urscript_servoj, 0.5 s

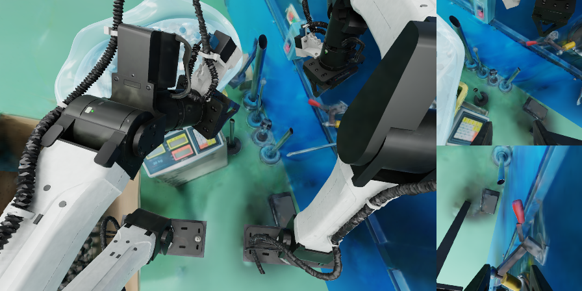R joints -6 116 99 -77 11 -37, 363 -218 618, -10 -18 -98, 53 -84 10, 37. L joints -14 58 47 -36 26 11, 259 10 709, 49 -58 -66, -64 -75 18, 37. Camera 52 -2 1071, 32 6 -95, 7 -100 -4
servoj([-0.0984, 2.0290, 1.7240, -1.3505, 0.1911, -0.6406]) # right
rq_move(155) # right
servoj([-0.2430, 1.0093, 0.8275, -0.6333, 0.4582, 0.1987]) # left
rq_move(155) # left

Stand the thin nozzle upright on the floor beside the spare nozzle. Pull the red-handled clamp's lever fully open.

servoj([-0.0583, 2.3142, 1.8889, -1.3550, 0.3043, -0.7488]) # right
rq_move(158) # right
servoj([-0.4272, 1.0258, 0.6213, -0.1850, 0.6108, 0.1301]) # left
rq_move(157) # left
